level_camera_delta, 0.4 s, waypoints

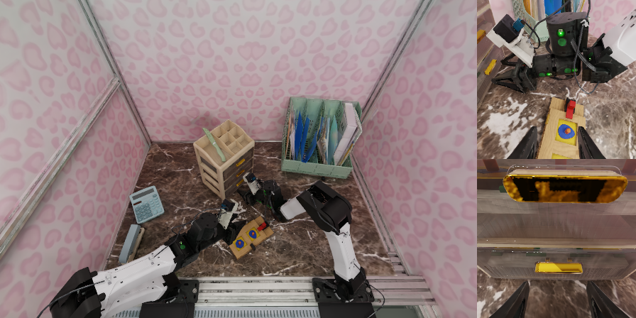R 19 841 527, -69 33 65, 68 -1 73, 65. L -7 735 321, 69 43 58, 70 -20 -69, 43. Camera 887, -1 77 64, 100 1 0

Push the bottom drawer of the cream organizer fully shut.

R535465471501501502501 L499501500500500500501
